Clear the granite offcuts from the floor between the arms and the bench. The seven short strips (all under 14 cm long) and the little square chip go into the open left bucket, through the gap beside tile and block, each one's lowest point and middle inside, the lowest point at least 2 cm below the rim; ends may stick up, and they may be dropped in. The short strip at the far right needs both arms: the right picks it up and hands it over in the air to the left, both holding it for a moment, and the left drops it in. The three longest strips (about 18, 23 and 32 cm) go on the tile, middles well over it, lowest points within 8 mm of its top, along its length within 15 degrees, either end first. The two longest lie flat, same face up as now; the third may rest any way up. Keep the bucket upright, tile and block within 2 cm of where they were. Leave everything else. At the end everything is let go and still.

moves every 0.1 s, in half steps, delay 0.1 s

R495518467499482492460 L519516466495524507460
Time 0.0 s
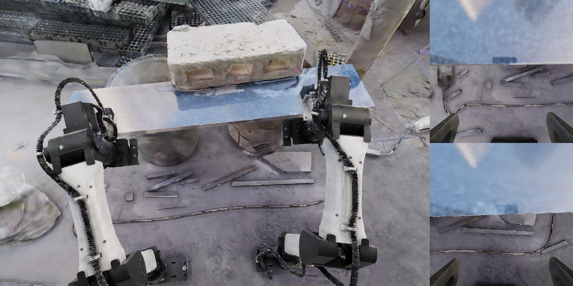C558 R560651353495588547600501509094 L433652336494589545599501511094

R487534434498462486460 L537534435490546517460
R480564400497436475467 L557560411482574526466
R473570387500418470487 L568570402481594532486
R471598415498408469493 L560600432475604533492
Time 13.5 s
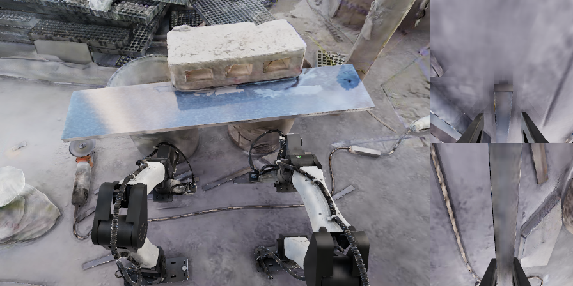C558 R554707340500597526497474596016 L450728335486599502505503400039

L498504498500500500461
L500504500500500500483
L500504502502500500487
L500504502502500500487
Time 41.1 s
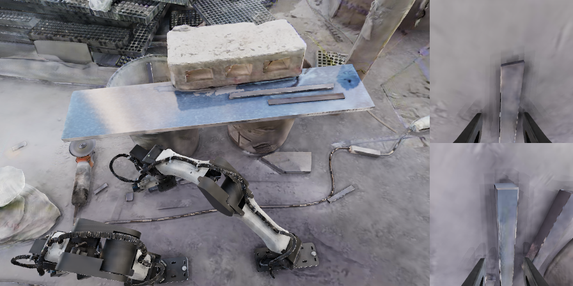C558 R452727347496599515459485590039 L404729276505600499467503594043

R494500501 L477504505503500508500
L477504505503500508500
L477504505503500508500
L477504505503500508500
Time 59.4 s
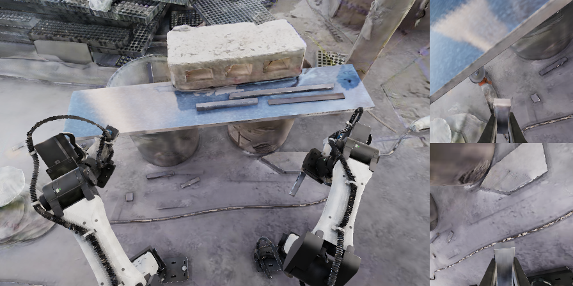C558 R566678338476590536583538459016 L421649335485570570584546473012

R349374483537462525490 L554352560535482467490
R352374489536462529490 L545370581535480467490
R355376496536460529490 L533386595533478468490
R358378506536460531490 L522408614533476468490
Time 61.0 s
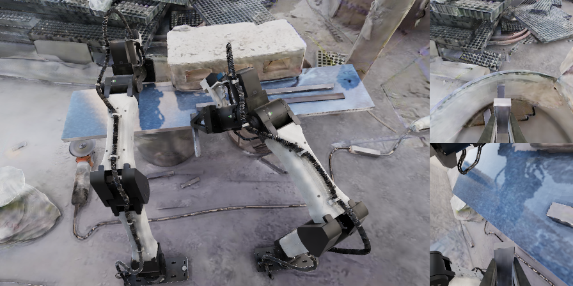C558 R485637353419553525558563552016 L441641416496548588600500505012

R492432487516496518490 L491400491530494502490
R494432487516496516490 L491410489528494504490
R494434487516496516490 L492412487526496504490
R496440485514496514490 L494418487524496503490
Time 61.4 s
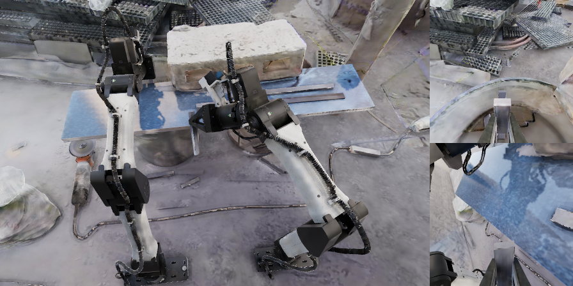C558 R484635353418551526556563554016 L440638417494544590600499507012

R498456488511496512490 L496428483518498502490
R502470486507498507490 L499442482514498502490
R506480489505500505490 L500458484510500501490
R505486493 L499480490
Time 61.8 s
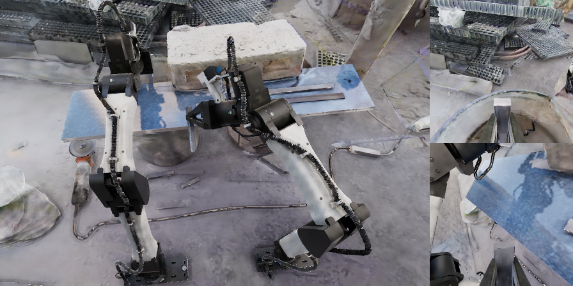C558 R483630352415545526552563558016 L439629416492536593600500508012

R503496496 L500504498
R500506500 L499522504494500499490
R499510504 L499528506492500499490
R499510504 L499526506492500499490
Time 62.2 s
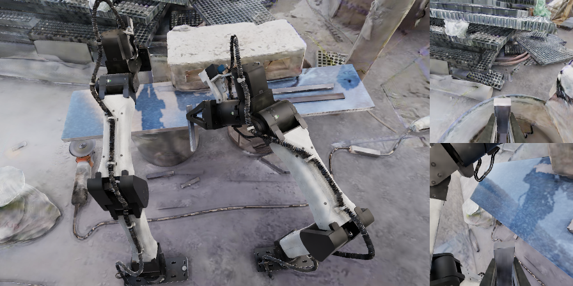C558 R483627351414543527550563559016 L440625414492532594600500508012

R499510504 L499526506492500499490
R499510504 L499526506492500499490
R499510504 L499526506492500499490
R499510504 L499524506494500499490
R499510504 L499524506494500499490
R499510504 L499522506494500499490
R499510504 L499522506494500499490
R499508504 L499520504
R500508502 L499514504
R499506504 L500506500
R500506502
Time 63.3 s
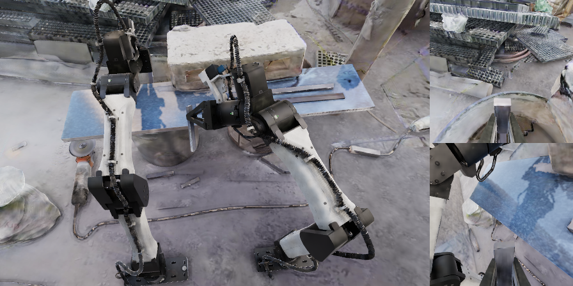C558 R483628351414544527551563559016 L439627415492534594600500508012

R500504502
R500504502
R500504502
R500504502 L500498500500500500520
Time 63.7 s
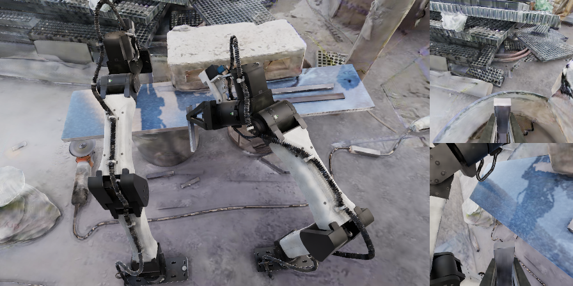C558 R483628351414544527551563559016 L439628415492535593600500508012

L500498500500500500520
L500498500500500500517
hold
hold
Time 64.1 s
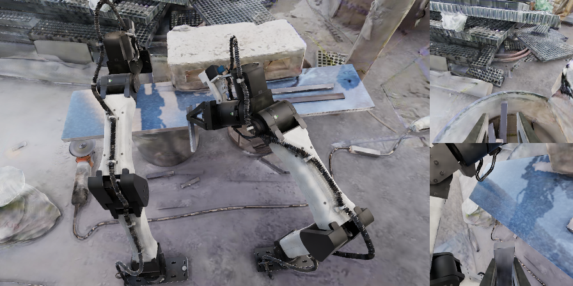C558 R483628351414544527551563559016 L439628415492535593600500508031

hold
L515492462495506495515
L529488423487512492515
L546484373480518485508
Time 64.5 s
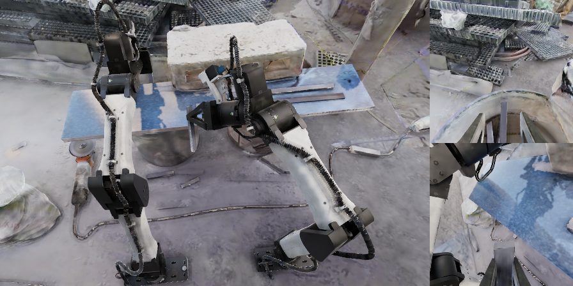C558 R483628351414544527551563559016 L440630414493538592600499508041

L562460333480524481500
L573442310485528478500
L579446307485530476500
L583474312479530475500
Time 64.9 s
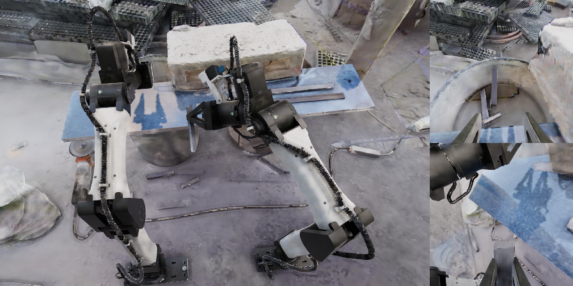C558 R483628351414544527551563559016 L445627393502548588600493502045

L586500318473532474500
L588516320471532474500
L588518318471532474500
L594518319471534474500
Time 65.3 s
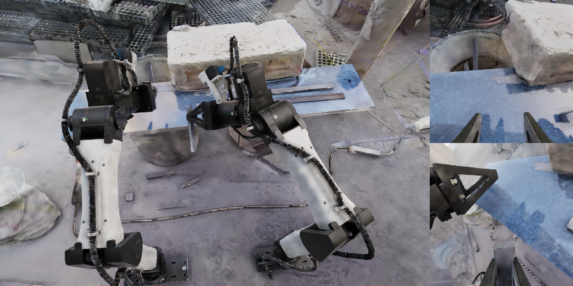C558 R483628351414544527551563559016 L455625367517556581598482492045

L600518320472534472500
L613534338470536472500
L623550358468536471500
L611560412473528476500
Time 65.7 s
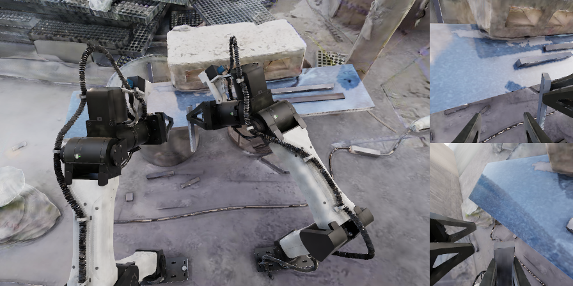C558 R483628351415544527551563559016 L470628343535562570593470480045

L592560462480518481500
L558546502490506486500
L539524526503500490500
L522502531511496491500
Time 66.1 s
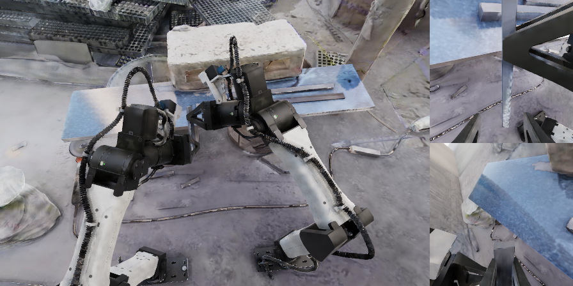C558 R483628351415544527551563559016 L484640336547569554588459476045

L518498531513498494500
L511492522513498496500
L508490515510500497500
L505488509510500497500
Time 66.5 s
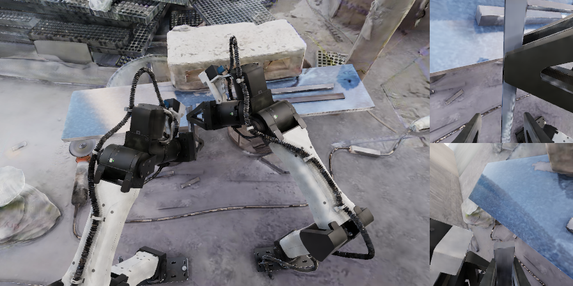C558 R483628351415544527551563559016 L486642339548568556588458476045

L503490506508502499500
L503490505508502499500
L503490505508502499500
L504492503506500499500
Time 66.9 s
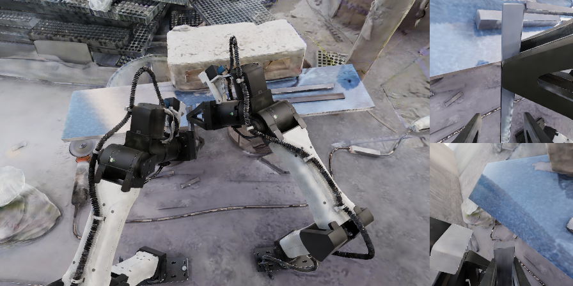C558 R483628351415544527551563559016 L486641340548567557587458476045

L502494500
L500494498
L498494498
L499494496
